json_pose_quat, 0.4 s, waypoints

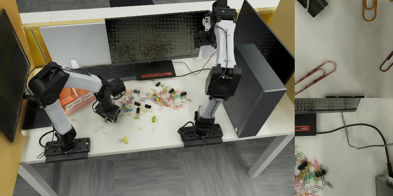R 270 -359 313, 47 -2 -88, -2 -100 1, 95. L 136 119 17, 0 -1 -100, -57 -82 0, 58. Camera -559 16 977, 64 -8 -76, -12 -99 0
{"right": {"position": [0.270, -0.359, 0.313], "rotation": [0.009, 0.970, -0.008, 0.241], "gripper": 0.095}, "left": {"position": [0.136, 0.119, 0.017], "rotation": [0.003, 0.954, -0.301, 0.003], "gripper": 0.058}}

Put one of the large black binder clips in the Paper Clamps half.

{"left": {"position": [0.136, 0.118, 0.017], "rotation": [0.004, 0.953, -0.302, 0.004], "gripper": 0.019}}
